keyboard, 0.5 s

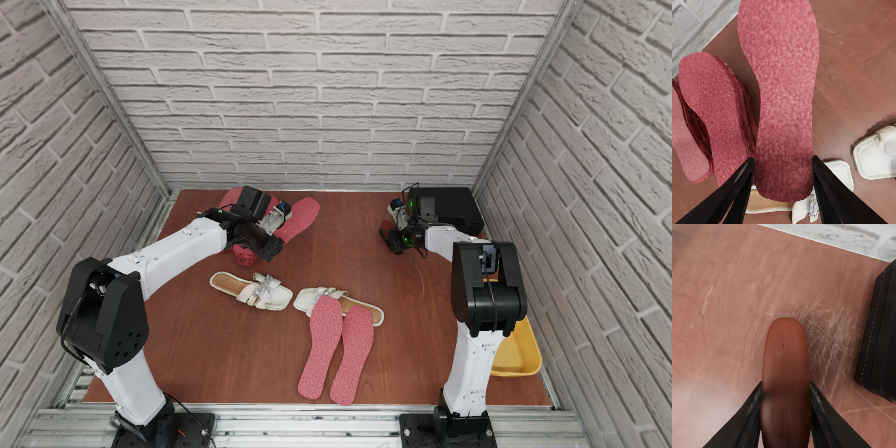R 196 755 559, -23 80 56, 93 1 38, 43. L -177 677 478, 15 88 46, 78 18 -60, 56. Camera 802, 1 78 63, 100 -1 0

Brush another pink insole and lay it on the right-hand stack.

R> s1 x14 L> a55 f5 w5 k1 q11 j1 x11
